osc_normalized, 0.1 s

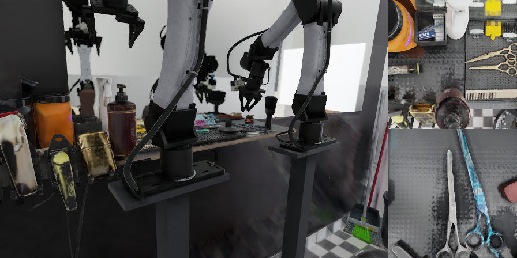R 320 -287 83, 30 3 -95, 6 -100 -1, 29. L 281 258 301, 48 -2 -88, -3 -100 0, 91. Camera -388 451 220, 81 -55 -22, -56 -83 1

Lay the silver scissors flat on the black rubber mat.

[0.014, 0.002, -0.046, 0.005, 0.002, 0.004, 0.35, 0.000, 0.000, 0.000, 0.000, 0.000, 0.000, -1.00]
